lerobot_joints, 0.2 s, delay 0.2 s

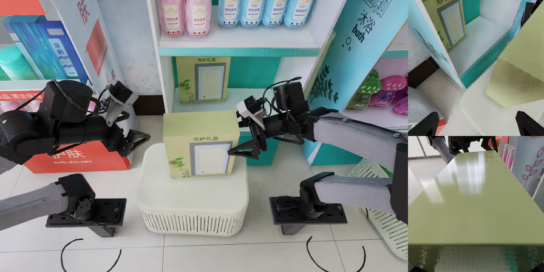R joints 23 60 28 -13 -67 -39, 144 -84 183, -11 96 -27, 99 10 -8, 91. L joints -49 30 42 -48 0 1, 145 160 233, 53 -61 -59, -76 -65 -1, 92. Camera -245 -2 724, 59 -2 -81, -2 -100 2
{"right_j1.pos": 22.9, "right_j2.pos": 59.5, "right_j3.pos": 28.0, "right_j4.pos": -13.4, "right_j5.pos": -67.0, "right_j6.pos": -38.8, "right_grip.pos": 99, "left_j1.pos": -49.4, "left_j2.pos": 29.9, "left_j3.pos": 42.4, "left_j4.pos": -47.8, "left_j5.pos": 0.3, "left_j6.pos": 0.5, "left_grip.pos": 100}

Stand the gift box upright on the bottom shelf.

{"right_j1.pos": 24.9, "right_j2.pos": 59.7, "right_j3.pos": 24.0, "right_j4.pos": 3.6, "right_j5.pos": -66.2, "right_j6.pos": -29.9, "right_grip.pos": 100, "left_j1.pos": -49.4, "left_j2.pos": 29.9, "left_j3.pos": 42.4, "left_j4.pos": -47.8, "left_j5.pos": 0.3, "left_j6.pos": 0.5, "left_grip.pos": 100}
